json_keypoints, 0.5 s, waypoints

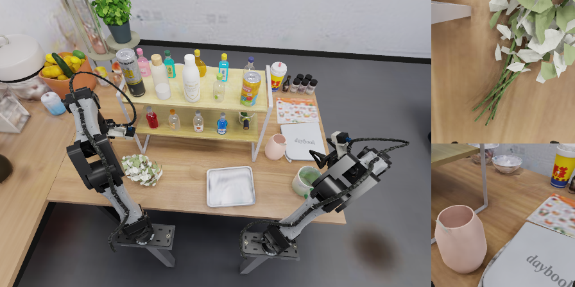R 341 -410 174, 76 59 -28, 62 -78 4, 92. L 289 400 163, 3 -2 -100, -99 -13 -3, 61. Camera -193 -22 932, 56 2 -83, 7 -100 3
{"right": {"points": [249.9, -481.0, 208.3, 305.9, -366.5, 172.0, 375.9, -454.4, 176.9]}, "left": {"points": [285.4, 401.4, 283.1, 248.5, 394.2, 162.1, 329.0, 405.0, 164.2]}}

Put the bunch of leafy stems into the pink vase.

{"right": {"points": [246.7, -478.7, 210.8, 302.5, -361.5, 183.3, 372.8, -450.2, 181.1]}, "left": {"points": [290.7, 402.1, 276.2, 244.4, 397.4, 158.6, 324.1, 403.0, 154.2]}}
